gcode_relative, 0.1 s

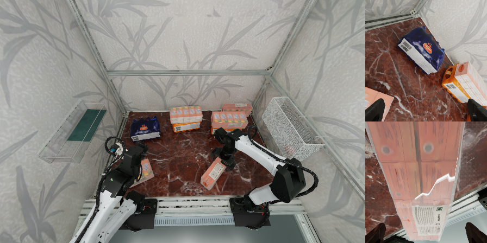R 189 -156 136, -16 14 -98, -69 -73 1, 93. L 227 300 265, 85 21 -48, 50 -59 64, 93. Camera -116 57 901, 64 0 -77, -1 -100 -1

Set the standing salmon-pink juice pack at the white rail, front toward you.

T1 G91 G1 X-0.5 Y0.0 Z-6.7
